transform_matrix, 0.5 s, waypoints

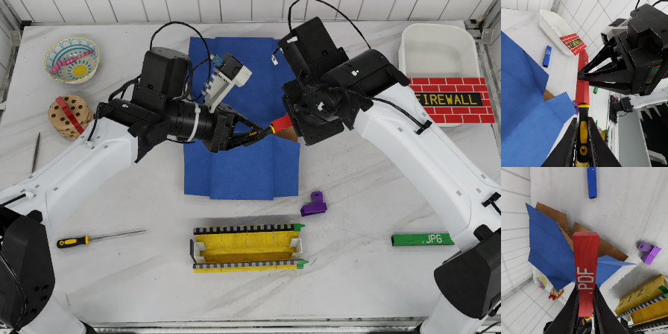R 374 -79 197, 37 15 -92, -83 -39 -40, 19. L 345 -5 193, 4 -91 -41, -69 -32 65, 15. Camera -7 6 846, 40 0 -91, -1 -100 0
right matrix: 0.416 -0.831 0.369 0.374 -0.909 -0.388 0.151 -0.079 0.018 -0.398 -0.917 0.197; gripper: 0.019
left matrix: 0.719 -0.694 0.036 0.345 -0.262 -0.318 -0.911 -0.005 0.643 0.646 -0.411 0.193; gripper: 0.015

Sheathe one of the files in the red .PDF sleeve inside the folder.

right matrix: 0.420 -0.831 0.365 0.375 -0.907 -0.382 0.174 -0.076 -0.005 -0.404 -0.915 0.198; gripper: 0.000
left matrix: 0.720 -0.693 0.036 0.346 -0.262 -0.320 -0.911 -0.004 0.642 0.646 -0.412 0.194; gripper: 0.042
